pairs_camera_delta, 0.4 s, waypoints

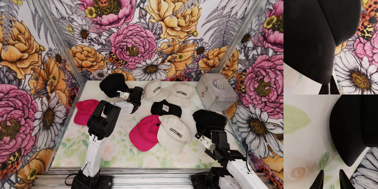R 423 306 737, 36 20 91, 58 -81 -5, 27. L -95 -26 932, -33 -45 83, 22 -89 -39, 5. Camera 795, 0 -64 -76

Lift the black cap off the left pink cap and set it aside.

R: position x=+0 y=+0 z=+0 rotation rx=+0.0 ry=+0.0 rz=-0.1 grip=+1 | L: position x=+53 y=+1 z=+24 rotation rx=-3.2 ry=-0.2 rz=-1.5 grip=-5
